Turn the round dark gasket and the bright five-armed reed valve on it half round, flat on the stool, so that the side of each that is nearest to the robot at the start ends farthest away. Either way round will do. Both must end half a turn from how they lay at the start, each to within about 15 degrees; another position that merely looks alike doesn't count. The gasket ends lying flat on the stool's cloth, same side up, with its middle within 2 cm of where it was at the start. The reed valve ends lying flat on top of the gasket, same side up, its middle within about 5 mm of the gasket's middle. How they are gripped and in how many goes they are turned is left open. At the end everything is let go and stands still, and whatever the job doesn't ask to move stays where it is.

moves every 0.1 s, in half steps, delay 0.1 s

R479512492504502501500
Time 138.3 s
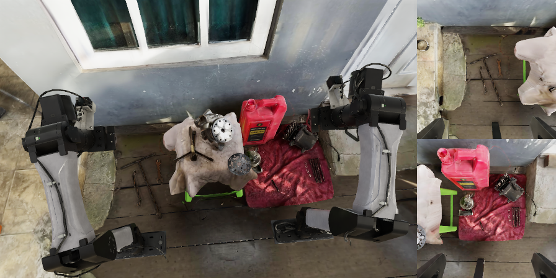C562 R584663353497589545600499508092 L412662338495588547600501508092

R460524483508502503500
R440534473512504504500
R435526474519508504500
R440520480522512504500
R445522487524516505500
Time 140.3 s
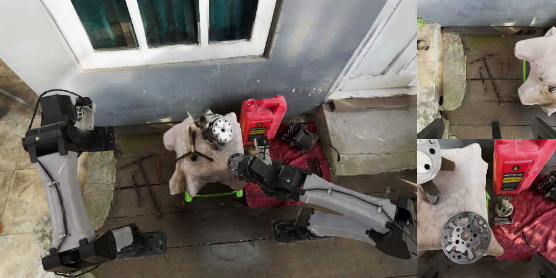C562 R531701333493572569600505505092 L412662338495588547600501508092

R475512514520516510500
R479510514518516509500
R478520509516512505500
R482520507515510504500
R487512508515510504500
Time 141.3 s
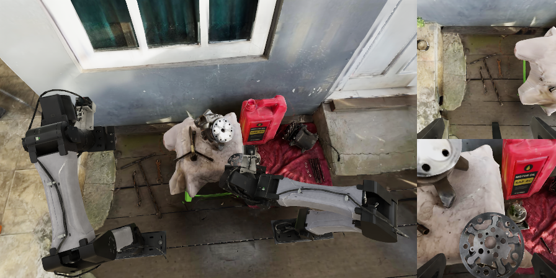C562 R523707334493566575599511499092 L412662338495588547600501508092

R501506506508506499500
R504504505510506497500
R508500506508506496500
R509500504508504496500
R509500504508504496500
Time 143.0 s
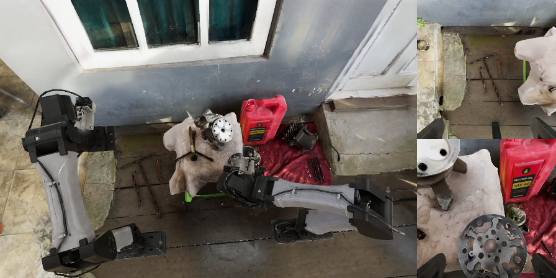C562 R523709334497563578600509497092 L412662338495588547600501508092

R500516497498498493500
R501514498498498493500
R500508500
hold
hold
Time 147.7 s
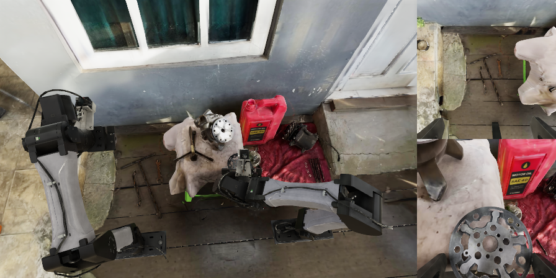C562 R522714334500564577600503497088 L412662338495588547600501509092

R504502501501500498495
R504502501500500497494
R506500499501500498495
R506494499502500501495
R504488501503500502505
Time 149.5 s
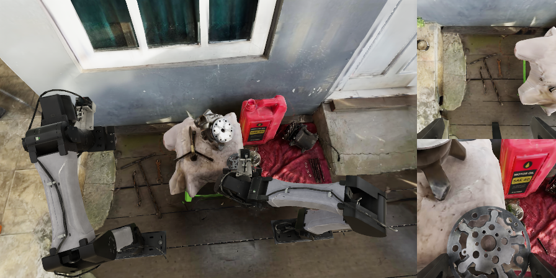C562 R522712334498565576600505499085 L412662338495588547600501509092

R495484506506504505500
R497488508505504504500
R500492507505504504500
R502498504
hold
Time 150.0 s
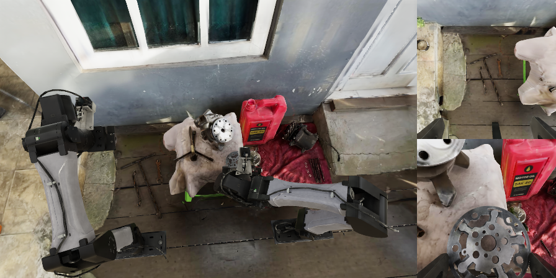C562 R521710335497563577600507498085 L412662338495588547600501509092

hold
hold
hold
hold
R500494500500498500500
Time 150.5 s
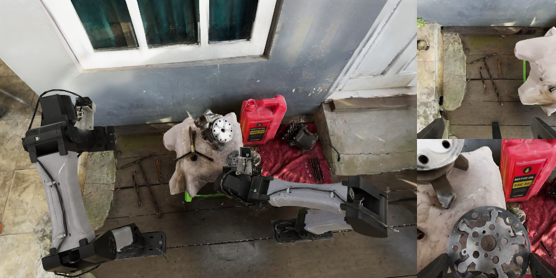C562 R521710335497563578600508497085 L412662338495588547600501509092

R500486500500496500500
R500480500500490500500
R503478500501486498500
R502484501501478496500
R503494500499470492500
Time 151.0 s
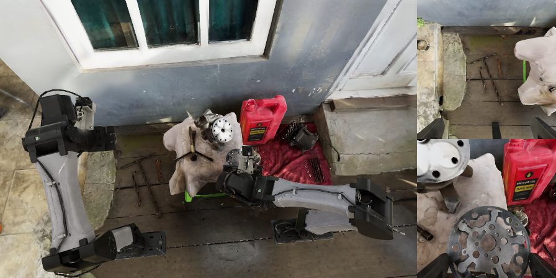C562 R521704335493560580599511501085 L412662338495588547600501509092

R503508500497462490500
R498514499497456490500
R491514498498450493500
R484510498498446493500
R477508498499442494500
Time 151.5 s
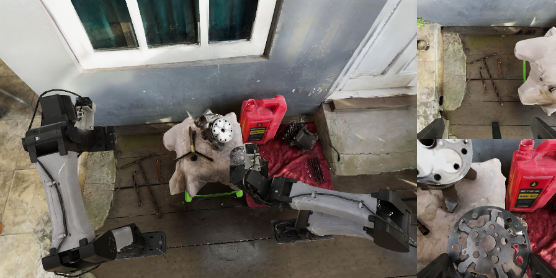C562 R526705337479560578598506521085 L412662338495588547600501509092

R472506497499440494500
R471508496501438496500
R472506494501438496500
R470504493502436497500
R467500490503434500500
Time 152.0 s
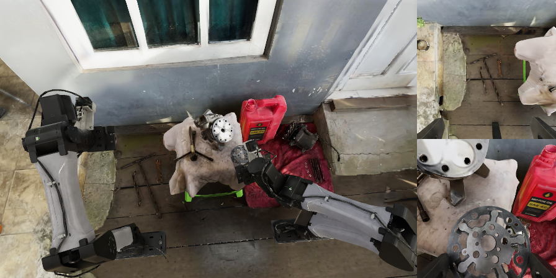C562 R527706339465561571591502542084 L412662338495588547600501509092

R466498489504432501500
R464498488506430502500
R462496487506430502500
R461494486508430503500
R461492486508430503500
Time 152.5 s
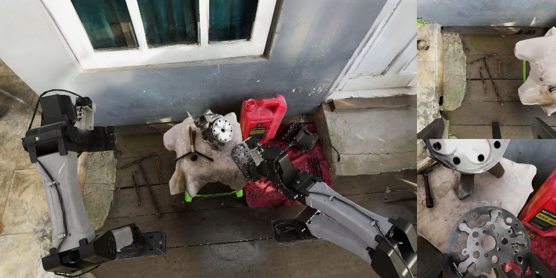C562 R529706341450562561576498565084 L412662338495588547600501509092

R462492487508430503500
R461488488508430506500
R460478490510430507500
R460472490511430508500
R464474488508432509500
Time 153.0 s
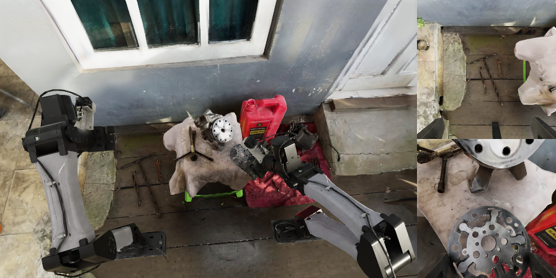C562 R528708344437563546555494583084 L412662338495588547600501509092

R468480483505432506500
R472484481504434505500
R474486478502436507500
R475488476501436508500
R476492475498442509500
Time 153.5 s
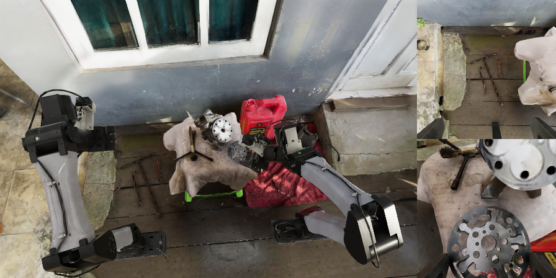C562 R527707347429565527526489596084 L412662338495588547600501509092

R476492475497446510500
R480492473496456512500
R482492474495462514500
R483490472495472514500
R482488474494478515500
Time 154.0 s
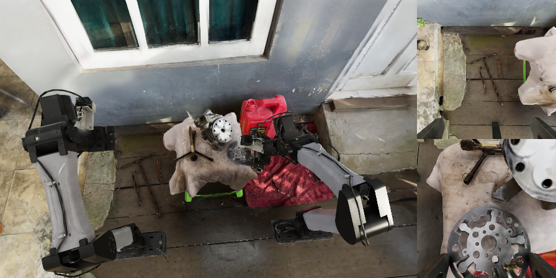C562 R526708347427567516510487599084 L412662338495588547600501509092

R482486477491482516500
R481486478491484516500
R483486480491486516500
R484486481491488516500
R486488485492492514500
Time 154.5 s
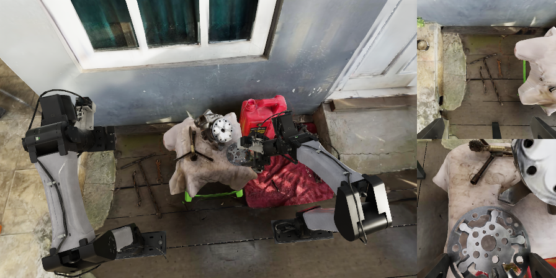C562 R526708345425565512505488599084 L412662338495588547600501509092

R488488489494494511500
R492490491497496508500
R494494495498498506500
R497496498
hold
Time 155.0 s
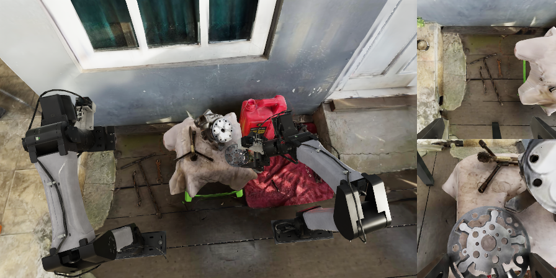C562 R524707343422562508503491600084 L412662338495588547600501509092

hold
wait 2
R502508501497500498500
R500516500494500498500
R500524500491500496500
R500526500490500497500
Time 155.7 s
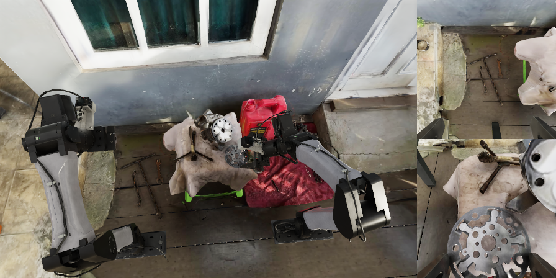C562 R524708343422562506503493600084 L412662338495588547600501509092

R500526500490500497500
R500524500490500497500
R500522500492500497500
R500518500492500497500
R500512500
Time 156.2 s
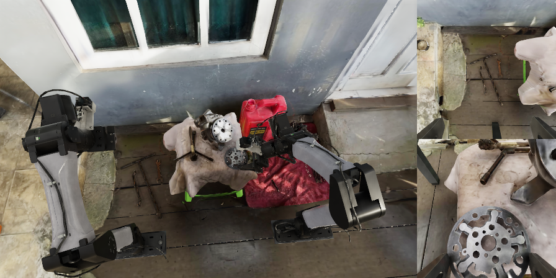C562 R524713343423564502503500600084 L412662338495588547600501509092

R500510500
R500506500498500499514
R500504500498500499508
R500504500498500499506
R500504500
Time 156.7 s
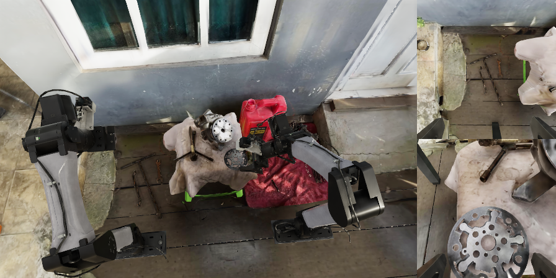C562 R524714343423564502503501600092 L412662338495588547600501509092

R500504500
hold
R500498500
R502494501502500501500
R502486501504500501500
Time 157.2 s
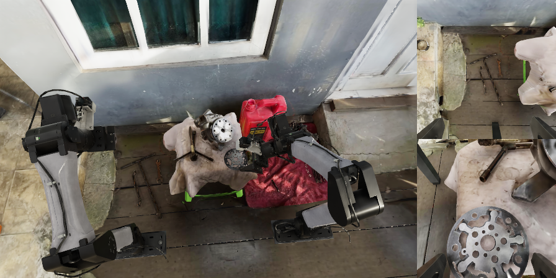C562 R524714343423564502503501600092 L412662338495588547600501509092

R500480500506500502500
R500468500506500502500
R501458498506500502500
R502452494504506501500
R504452488500512500500
R506462485498524499500
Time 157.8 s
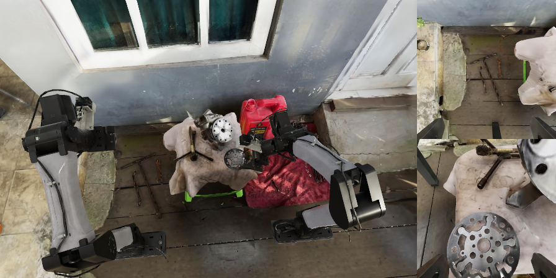C562 R524708344422563504504498600092 L412662338495588547600501509092

R508474486497534498500
R510488483497544498500
R510496487497550498500
R507500498498558499500
R504498508503562500500
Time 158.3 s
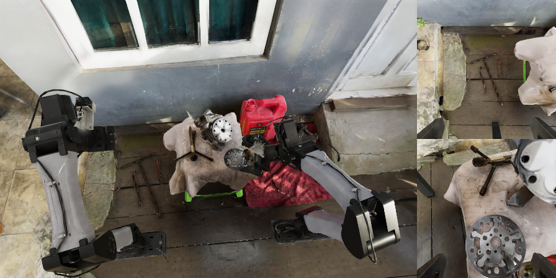C562 R524704339424563518525502597092 L412662338495588547600501509092

R502500514503564502500
R504498521505568504500
R506494525506570505500
R508492526506572505500
R510488530508574506500
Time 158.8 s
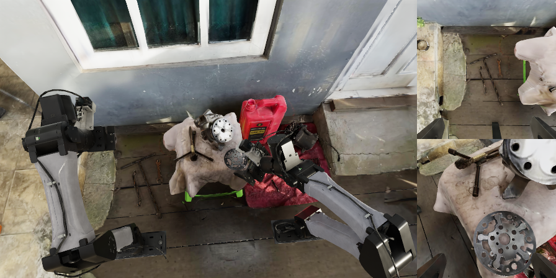C562 R522705335433564538552504585092 L412662338495588547600501509092

R512488531510578507500
R513488532510578507500
R516486532510580510500
R521482536512582511500
R518482536512582511500
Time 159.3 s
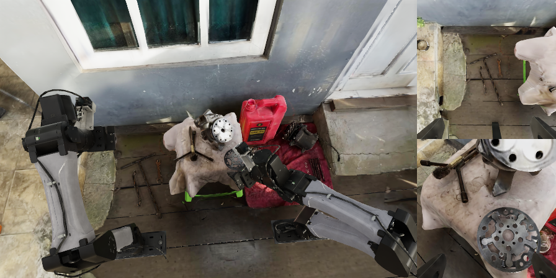C562 R520706333450566556577506563092 L412662338495588547600501509092

R517478538512580511500
R512468537513580512500
R515470536513578512500
R518480533513576510500
R526484529512560507500
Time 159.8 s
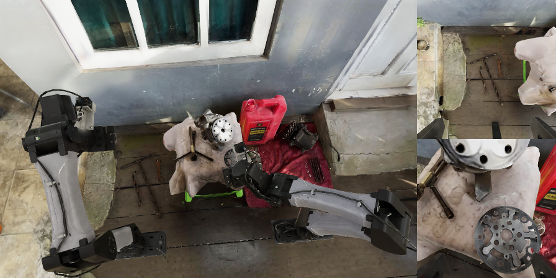C562 R517707336472567569595509531092 L412662338495588547600501509092

R525486526514554505500
R525486524515552504500
R519486522515542504500
R520490520514536501500
R523490520514532501500
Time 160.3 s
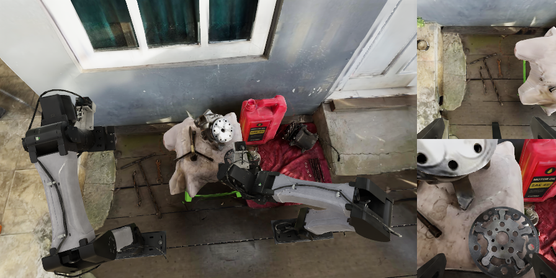C562 R517709338487567573599511508092 L412662338495588547600501509092

R518488519516526499500
R516484515516520499500
R518480513517516498500
R516478512517512498500
R515478514515510496500
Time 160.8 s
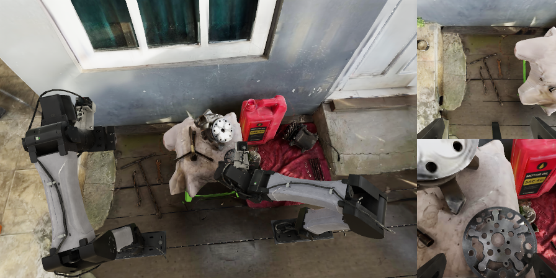C562 R518710338491567573599512501092 L412662338495588547600501509092

R516480512515510496500
R514480511514510495500
R513482510512508497500
R510486507510506497500
R508492506507504498500
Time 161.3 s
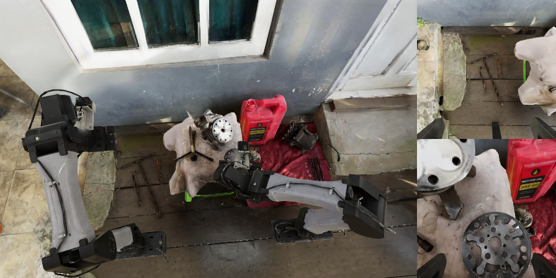C562 R519708340495563577599511498092 L412662338495588547600501509092

R503496502
hold
hold
hold
hold
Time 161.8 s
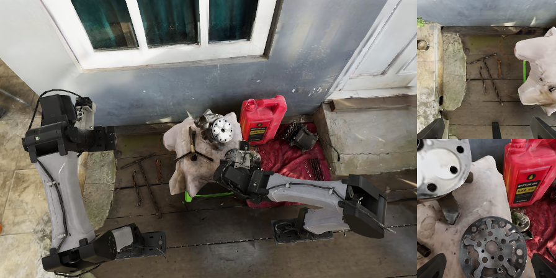C562 R519708340496562579599510497092 L412662338495588547600501509092

R500504497
R501506496
R501510496500500497500
R502514497498500496500
R504516498496500495500
R504520498498500493500
R504520498496500492500
R506522499496500492500
